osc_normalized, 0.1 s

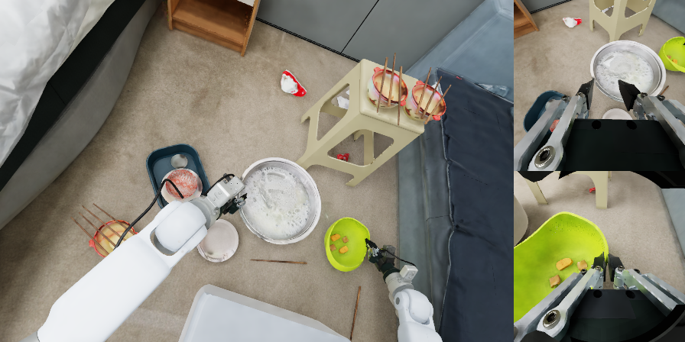R 537 -355 88, 74 18 -64, 23 -97 1, 9. L 464 242 303, 66 -35 -67, -47 -88 0, 45. Camera 194 302 1025, 43 -11 -90, 29 -92 26

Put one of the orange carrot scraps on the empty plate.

[-0.003, 0.003, 0.073, 0.000, 0.000, 0.000, 1.00, 0.000, 0.000, 0.000, 0.000, 0.000, 0.000, 0.13]
